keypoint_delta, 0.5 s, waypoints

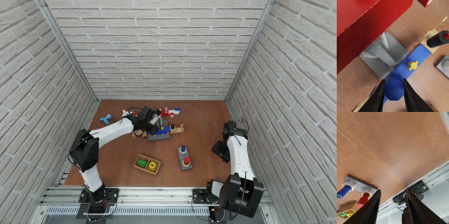R 284 759 311, 0 100 0, 70 0 -71, 50. L -96 773 506, 31 86 41, 80 -1 -59, 32. Camera 889, 0 77 64, 100 0 0

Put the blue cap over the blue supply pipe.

R500500500497500503503500497 L500468500473499519525498480
